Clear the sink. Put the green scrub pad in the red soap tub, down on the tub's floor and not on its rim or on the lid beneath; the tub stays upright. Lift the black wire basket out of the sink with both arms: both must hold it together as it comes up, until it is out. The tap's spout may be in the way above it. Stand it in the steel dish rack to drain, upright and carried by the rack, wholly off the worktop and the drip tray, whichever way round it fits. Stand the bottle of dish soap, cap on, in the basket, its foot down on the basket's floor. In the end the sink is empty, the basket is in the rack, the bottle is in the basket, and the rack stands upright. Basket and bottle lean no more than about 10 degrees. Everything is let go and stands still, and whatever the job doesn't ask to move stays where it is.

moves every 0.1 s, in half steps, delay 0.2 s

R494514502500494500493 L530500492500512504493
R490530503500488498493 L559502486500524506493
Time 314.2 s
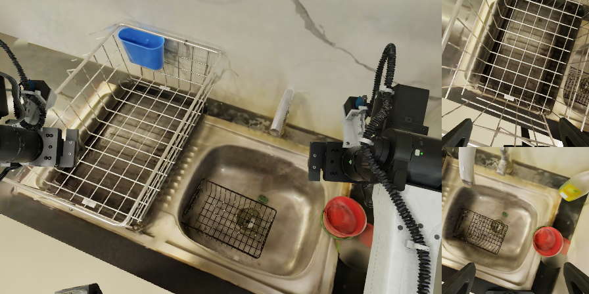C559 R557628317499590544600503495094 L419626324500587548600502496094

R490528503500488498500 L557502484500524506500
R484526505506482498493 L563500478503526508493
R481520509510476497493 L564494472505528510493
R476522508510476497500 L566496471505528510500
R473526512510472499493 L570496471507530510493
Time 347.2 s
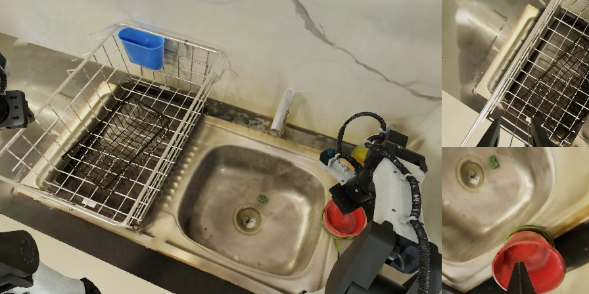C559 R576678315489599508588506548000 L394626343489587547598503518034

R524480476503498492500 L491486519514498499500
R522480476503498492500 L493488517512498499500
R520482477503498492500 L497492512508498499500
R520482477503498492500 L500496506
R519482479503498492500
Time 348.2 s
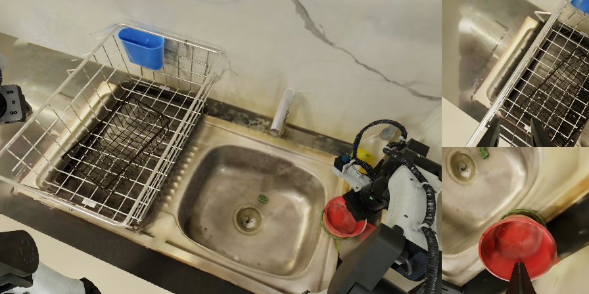C559 R582678311490599508589505545000 L393624346489584553598500520034

R505482488504496494500 L502500496
R503486490504496494500 L502500496
R501492492
R500502494 L502498496
R500506494 L500496498
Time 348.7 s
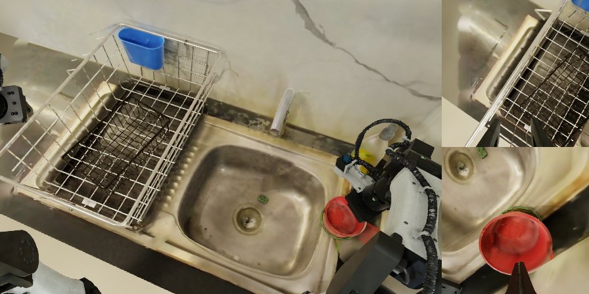C559 R583674310493599511589501546000 L393625346489585552598500520034

R500506496 L500494498
L500494498
L500494498
L500494498
L500494498
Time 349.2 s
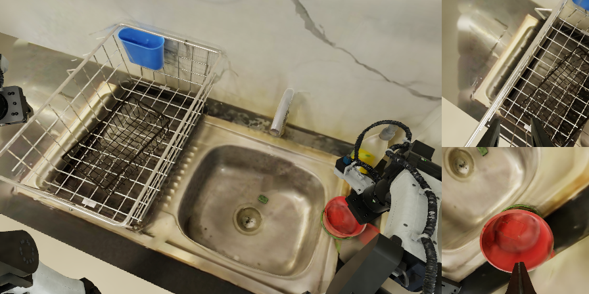C559 R583675309493599510588502547000 L393625346489585552598500520034

L500494498
L500496498
L500496498
L500496498
L500496498
L500496498
L500496498
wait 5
R480502523502494500516
R457502545504488500516
R450502554506486500511
R444512564508486501517
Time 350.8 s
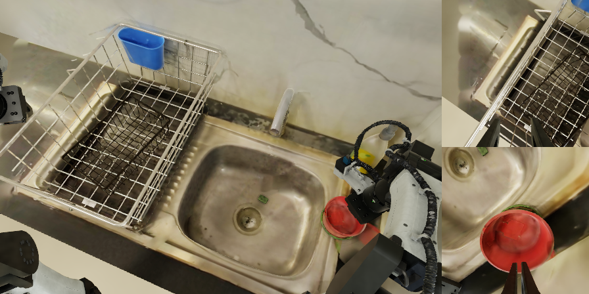C559 R581675310493599510587502549015 L393624346489584552598500520034

R446522566510488501517
R443532572510486501509
R456528557508492503500
R459540551508492503517
R459552547510492505517
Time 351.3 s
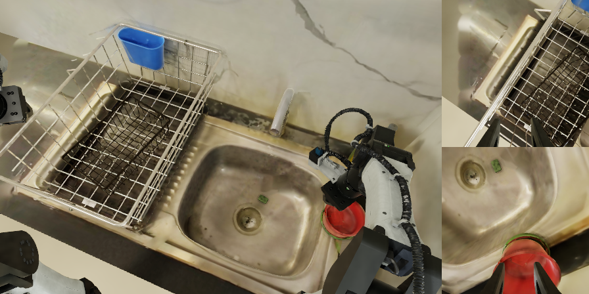C559 R569679321492599511579499561035 L393624346489585552598500520034

R447568550510488505509
R455552545510490505500
R459552549512490505509
R457554551515490507509
R447570550513488509505
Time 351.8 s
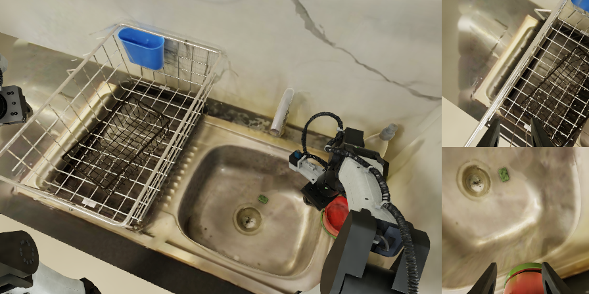C559 R563688324491599511575499566052 L393624346489585552598500520034

R455556543513490509500
R457556545513490507500
R455556549515490507500
R445570550515486509500
R453556539513490509500
